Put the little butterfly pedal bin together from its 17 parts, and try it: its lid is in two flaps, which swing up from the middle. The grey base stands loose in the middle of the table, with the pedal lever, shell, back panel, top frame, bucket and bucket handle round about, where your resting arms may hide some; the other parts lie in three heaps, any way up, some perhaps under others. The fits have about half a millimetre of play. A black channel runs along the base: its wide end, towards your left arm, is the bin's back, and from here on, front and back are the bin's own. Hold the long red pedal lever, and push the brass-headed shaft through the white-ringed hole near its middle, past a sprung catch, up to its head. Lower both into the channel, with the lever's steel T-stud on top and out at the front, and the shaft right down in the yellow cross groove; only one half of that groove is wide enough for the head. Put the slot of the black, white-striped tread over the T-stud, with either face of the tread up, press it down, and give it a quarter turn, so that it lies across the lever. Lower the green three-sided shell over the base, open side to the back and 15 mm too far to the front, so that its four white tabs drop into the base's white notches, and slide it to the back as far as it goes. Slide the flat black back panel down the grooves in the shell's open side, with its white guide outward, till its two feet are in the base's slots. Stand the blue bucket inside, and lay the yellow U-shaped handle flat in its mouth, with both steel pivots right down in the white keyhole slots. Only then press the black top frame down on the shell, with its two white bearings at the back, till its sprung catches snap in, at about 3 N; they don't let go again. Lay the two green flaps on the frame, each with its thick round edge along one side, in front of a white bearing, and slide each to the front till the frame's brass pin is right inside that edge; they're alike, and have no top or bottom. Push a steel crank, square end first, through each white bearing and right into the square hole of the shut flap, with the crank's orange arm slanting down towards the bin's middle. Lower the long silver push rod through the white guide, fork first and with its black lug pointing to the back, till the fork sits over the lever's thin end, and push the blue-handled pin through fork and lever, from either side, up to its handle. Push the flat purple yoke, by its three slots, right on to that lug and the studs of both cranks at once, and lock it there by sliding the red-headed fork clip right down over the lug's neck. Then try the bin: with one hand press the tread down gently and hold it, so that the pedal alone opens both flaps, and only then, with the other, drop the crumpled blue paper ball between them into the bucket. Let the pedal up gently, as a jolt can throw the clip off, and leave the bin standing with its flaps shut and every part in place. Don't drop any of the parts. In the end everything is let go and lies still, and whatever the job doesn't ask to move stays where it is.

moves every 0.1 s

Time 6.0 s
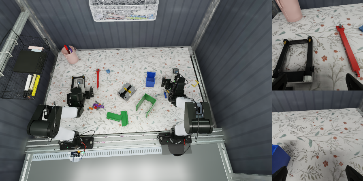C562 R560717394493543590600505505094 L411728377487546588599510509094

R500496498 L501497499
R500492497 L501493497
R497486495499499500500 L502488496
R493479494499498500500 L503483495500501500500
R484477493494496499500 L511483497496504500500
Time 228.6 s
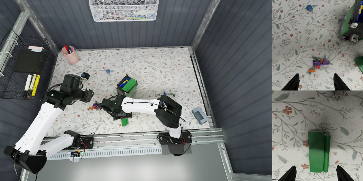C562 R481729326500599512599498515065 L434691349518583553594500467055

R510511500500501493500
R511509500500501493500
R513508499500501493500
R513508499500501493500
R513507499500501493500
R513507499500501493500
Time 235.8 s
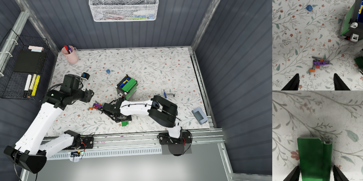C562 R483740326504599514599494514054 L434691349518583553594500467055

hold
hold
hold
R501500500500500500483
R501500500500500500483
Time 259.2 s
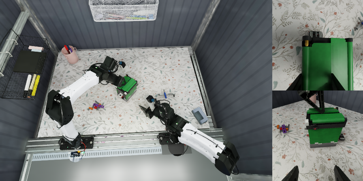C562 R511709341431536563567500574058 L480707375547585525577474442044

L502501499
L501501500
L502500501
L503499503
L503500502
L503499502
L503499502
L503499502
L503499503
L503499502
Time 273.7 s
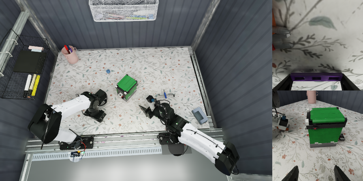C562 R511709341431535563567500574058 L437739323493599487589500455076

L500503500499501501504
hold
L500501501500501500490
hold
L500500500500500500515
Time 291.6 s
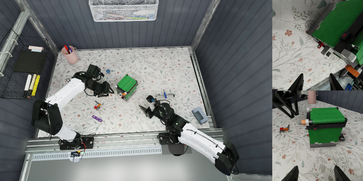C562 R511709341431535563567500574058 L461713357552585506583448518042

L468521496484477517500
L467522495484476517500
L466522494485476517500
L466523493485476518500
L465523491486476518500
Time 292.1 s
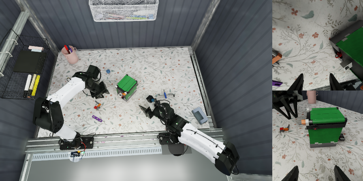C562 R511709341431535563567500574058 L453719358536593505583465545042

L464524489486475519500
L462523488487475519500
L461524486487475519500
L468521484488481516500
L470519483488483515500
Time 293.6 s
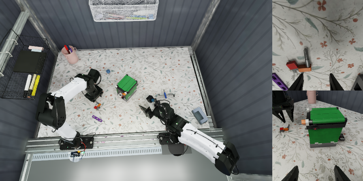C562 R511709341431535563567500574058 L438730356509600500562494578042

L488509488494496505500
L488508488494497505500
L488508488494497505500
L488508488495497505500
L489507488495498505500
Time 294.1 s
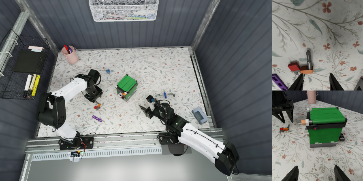C562 R511709341431535563567500574058 L437732355507600499561497579042

L492505490496498504500
L495502494497499502500
L497501496
L499500497
L500500498
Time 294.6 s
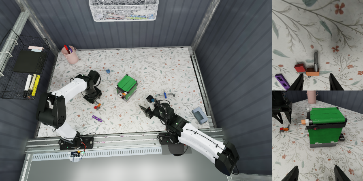C562 R511709341431535563567500574058 L435732353504600496560501580042

hold
hold
hold
L502504500500501500489
L502508499500501500489
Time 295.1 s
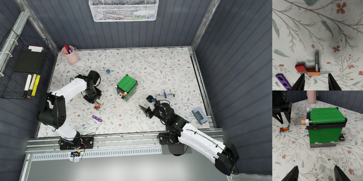C562 R511709341431535563567500574058 L435733352504600495560502580035

L502512499500501500494
L503512502
L504508506
L504507507503501499500
L504507507503501499500
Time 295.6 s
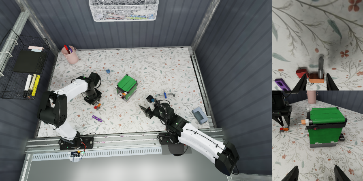C562 R511709341431535563567500574058 L434737351503600493560504580032

L504509506503501499500
L504507506503501499500
L504507506503501499500
L504506507503501499500
L504505506503501499500
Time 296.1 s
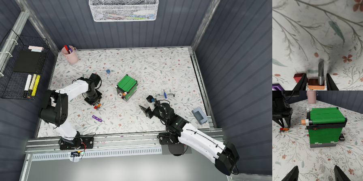C562 R511709341431535563567500574058 L434739351503600493560504580032

L504504506503501499500
L503502505503501499500
L503500506503501499500
L503500505503501499500
L503500505503501499500
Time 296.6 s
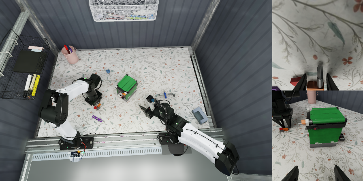C562 R511709341431535563567500574058 L434740351503600493560503580032

L503500505
L503499503
L502499502
hold
hold
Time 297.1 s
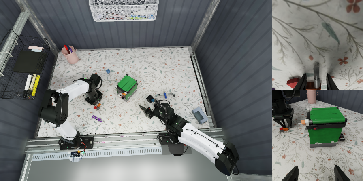C562 R511709341431535563567500574058 L435741352504600495560502580032

hold
hold
L500499500500500500474
L500499500500500500474
L500499500500500500489
hold
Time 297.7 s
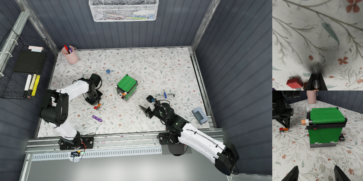C562 R511709341431535563567500574058 L435741352504600495560502580008

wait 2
R496497500496500503500 L500490500
R493494501493500507500 L500481500
R488490502488499513500 L504472503503499497500
R484483502485499518500 L509465507507498493500
R481476503484498522500 L515464509512497488500
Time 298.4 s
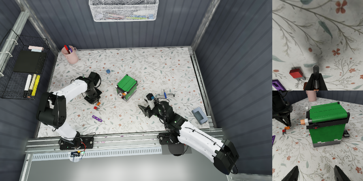C562 R510710342430538560568512572058 L435736353505600498560499580008

R479473502483498524500 L521465509514496484500
R479473502482497524500 L525467510515495482500
R479474502481497523500 L527469510515495480500
R479474502481497523500 L528469511516496479500
R480474502480496523500 L528466511516497477500
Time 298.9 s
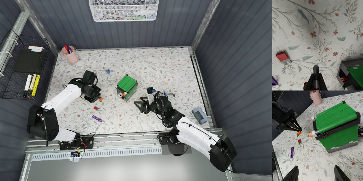C562 R503704343420535549561547564058 L442722356523595519554471579008

R481475502480496522500 L528462511517498477500
R482475503480496521500 L528459511518499476500
R481474502480495521500 L529458511518500476500
R482475503479495520500 L529458510518501475500
R483477503479495519500 L531459512518503475500
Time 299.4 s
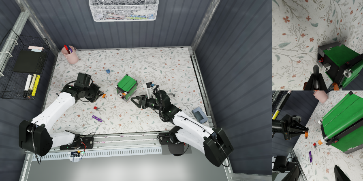C562 R497700346413530539547575547058 L449710357543582538542444571008

R484477503479494519500 L532460513519504475500
R485478503478494518500 L535463518519505475500
R486478503478493517500 L537465521520506475500
R486479503478493517500 L539468524521507474500
R487480504478493516500 L541469525522507474500
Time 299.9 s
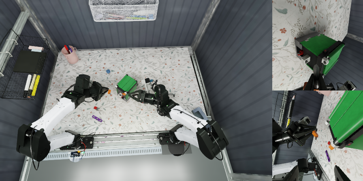C562 R493696348407524528531592523058 L459704362561562550530424558008

R489482504477492515500 L541471523522508474500
R490482504477492514500 L540470520522509474500
R490482504477491513500 L537466514523510474500
R490484503478491512500 L534463509524511474500
R485488501483492510500 L531460502524512475500
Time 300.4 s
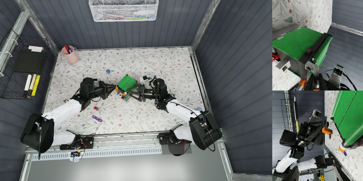C562 R490693351403518516517598495058 L470703366576538553515411543008

R480491499489494507500 L528460496525513475500
R484492498495496505500 L523459490524513477500
R489491498499497503500 L519460487522512479500
R495491500501498503500 L515461486520511482500
R496492500 L511464488517509485500
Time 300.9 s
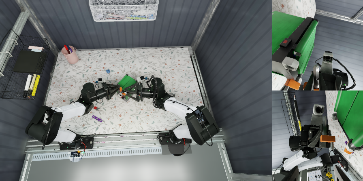C562 R486692351402515512514598488058 L477699364586514549501403526008

R496494500 L508469488515508487500
R496495500 L506474488513507489500
R497496499 L506477487512508490500
R498497498 L505479486512508491500
R499499498 L505480487511507491500
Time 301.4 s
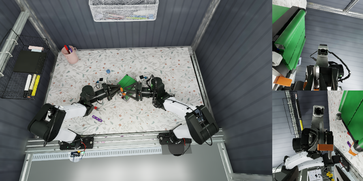C562 R486691351402514511513599489058 L478695361589504546495402519008

L504482489510506493500
L503483491508505494500
L502483493508504495500
L502486494507504495500
L502487494506504496500
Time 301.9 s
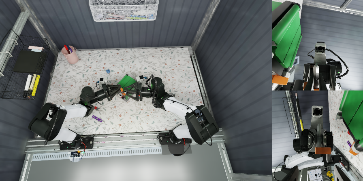C562 R486691351401514510512599489058 L479693360590499544492402515008

L502488494506504496500
L501489495505503497500
L501491497504502497500
L500494498503501498500
L500497500
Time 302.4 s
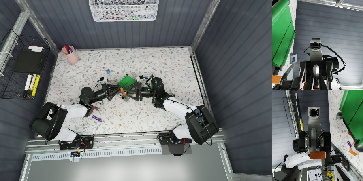C562 R486691351401514510512599489058 L480691359591495541489401511008

hold
hold
hold
hold
R495501501
R491502501501499499500
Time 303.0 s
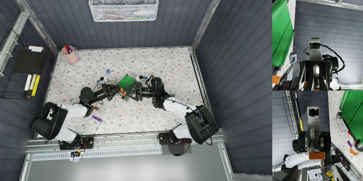C562 R485691351401514509513599489058 L480690358591494541489401510008

R491502501
R492501504
R493501505502502499500
R492501506502503499500
R494501505502503500500
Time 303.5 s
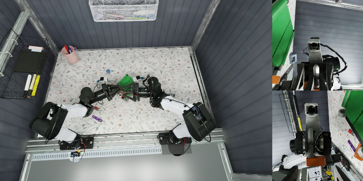C562 R481691350401515507514598489058 L480690358591494541489401510008

R494500505502503500500
R494500506502503500500
R496500506
R498499506
R500500505
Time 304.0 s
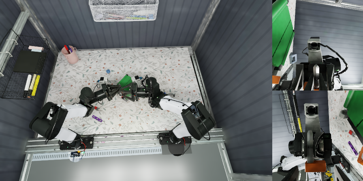C562 R479692350401515508514599490058 L480690358591494541489401510008

R500500504
R500500504
R500500504
R500500503
R500500502
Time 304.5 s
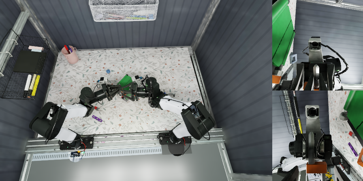C562 R479692351402515510514599490058 L480691358591494541489401511008

hold
hold
hold
hold
R500500500500499500461
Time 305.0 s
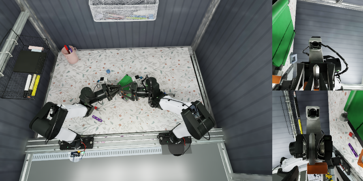C562 R479692351402515510514599491049 L480691358591495541489401511008

R500500500500499500461
R500500500500500500480
R501500500500500500493
R501500500500500500493
R501500500500500500493
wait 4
L500500500500500500515
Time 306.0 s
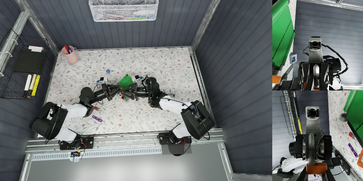C562 R479692352402515510514599490027 L480691359591494541489401511011

L500500500500500500515
L500500500500500500510
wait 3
L492500498
L484501496
L477501493501499501500
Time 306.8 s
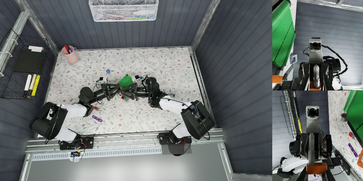C562 R479692352402515510514599490027 L477691359591495542489401511022

L472501489501498502500
L475497494504496506500
L478497502506494510500
R495492500502502499490 L479500508507491515500
R490484500505505497490 L479503512506489518500
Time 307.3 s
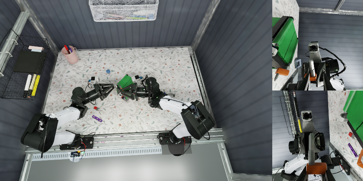C562 R479692351402515510514599491027 L468689359587500549497400504022

R486470500508511495504 L478502512506488520500
R484459500512515494500 L476503511506488521500
R490467503510515494490 L480507508503490517500
R494480508506517491490 L478509505502491519500
R497494512502519488504 L476509502503490521500
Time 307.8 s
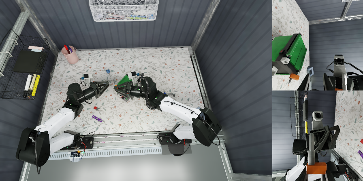C562 R472677349404516522517598503027 L460688362579514560519402498022

R493505515497521485500 L471504498504490524500
R492509518495523483490 L469501494505491525500
R493517522493524482490 L468506491503492527500
R494528524491525480504 L468512488501493528500
R496538523490526478500 L469516486500494529500
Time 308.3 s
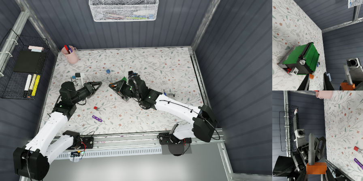C562 R466678352415533541534594494027 L450686360565530569547412495022

R498538521490526477490 L470516486499495529500
R501535518493525478490 L471515489499496529500
R504532516495525478504 L472514491499497529500
R507531513498525477500 L473514493498499529500
R508529511500525476490 L474513493498500530500
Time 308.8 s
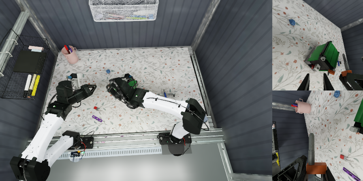C562 R462687356435553554552583481027 L442688357551548571571429497022

R510526509503524476490 L474512493497501529500
R513523507505524476504 L475512492497502529500
R515519505508523475500 L475511491496503529500
R515516503510523475490 L474510490496504529500
R514514501512522476490 L474508488495505528500
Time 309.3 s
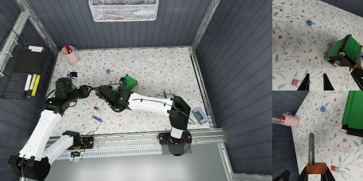C562 R459693356464562570567569473027 L433691355533567567591459495022

R513513498514522477504 L474508486494506528500
R509520498511520484500 L474507485493507528500
R506525497508518492490 L473506484493507527500
R510520501505514496490 L479505486494505520500
R508519503502512501504 L482505487495505517500
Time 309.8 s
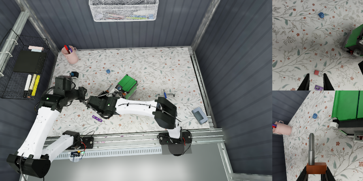C562 R457700353482559578569565467027 L426691352518578560598486489022

R506517504500511504500 L484504488495504514500
R503521503498510505490 L486502490495503513500
R502524503497509504490 L487500491496503511500
R503522502498507502504 L490500492497502508500
R505520503498505501500 L492501493498501505500
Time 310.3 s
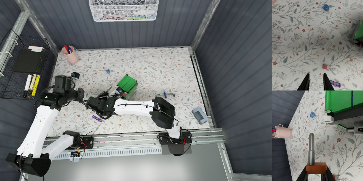C562 R456704353482560578560569460027 L423692349511582556599498484022

R507519504499504500490 L494501495499500503500
R509521504499504499490 L495500496
R510521505499504498504 L496500497
R510520506499504498500 L496500497
R510518505499504498490 L497499497
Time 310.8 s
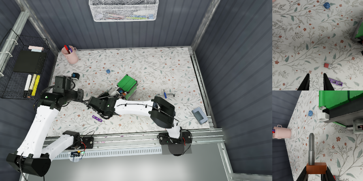C562 R456707354481561577557571458027 L422692349510583555599499484022

R510516504499503497490 L498499497
R509514503499503497504 L499499498
R509513502500503496500
R510512502500503496490
R510512502500503495490
